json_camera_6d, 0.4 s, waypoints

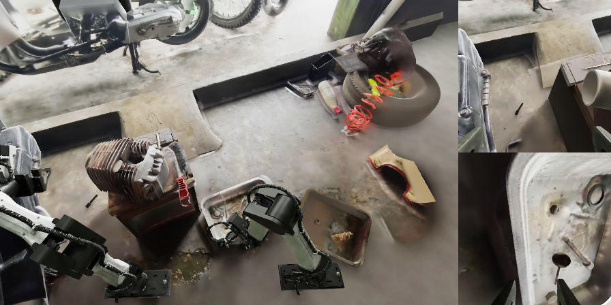R 50 342 1116, -17 22 96, -35 -92 15, 37. L -588 59 776, -4 -37 93, 100 -6 2, 94. Camera 865, 0 -56 -83
{"right": {"position": [0.050, 0.342, 1.116], "rotation": [-0.922, 0.310, -0.232, -0.350, -0.924, 0.153], "gripper": 0.037}, "left": {"position": [-0.588, 0.059, 0.776], "rotation": [-0.054, -0.929, -0.367, 0.998, -0.064, 0.017], "gripper": 0.094}}

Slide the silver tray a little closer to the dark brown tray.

{"right": {"position": [0.040, 0.357, 1.167], "rotation": [-0.910, 0.318, -0.266, -0.366, -0.918, 0.155], "gripper": 0.036}, "left": {"position": [-0.587, 0.059, 0.776], "rotation": [-0.053, -0.929, -0.367, 0.998, -0.064, 0.017], "gripper": 0.094}}
